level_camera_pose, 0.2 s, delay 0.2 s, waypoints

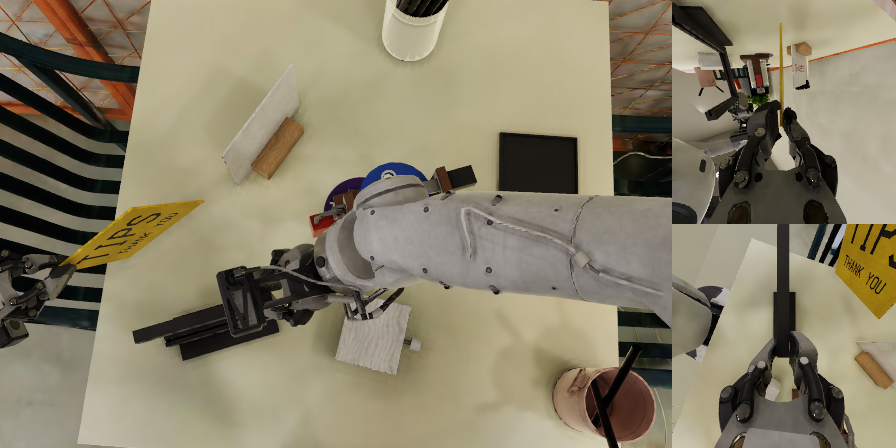R -96 756 78, -67 71 -21, -29 1 96, 17. L -350 760 124, 79 39 47, -48 -7 87, 3. Camera 915, 0 97 23, 100 0 0
R476689269433571479471501596017 L412690281579539547452493587003

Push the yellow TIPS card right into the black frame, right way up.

R476689269433571479471501596000 L405690270577547542456493589000
